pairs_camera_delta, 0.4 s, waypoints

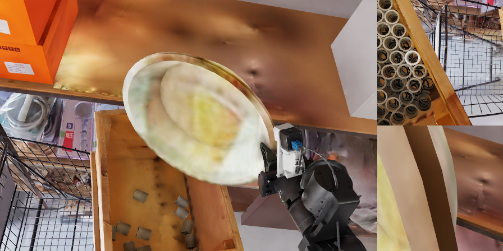R 160 44 675, -26 -65 71, 96 -25 13, 14. L -438 56 518, -16 12 98, 99 3 15, 92. Camera 720, 16 -54 -83

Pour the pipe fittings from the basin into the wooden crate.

R: position x=+15 y=-50 z=+6 rotation rx=-13.1 ry=-12.6 rz=+3.1 grip=-14 | L: position x=+0 y=+0 z=+0 rotation rx=+0.1 ry=+0.0 rz=+0.0
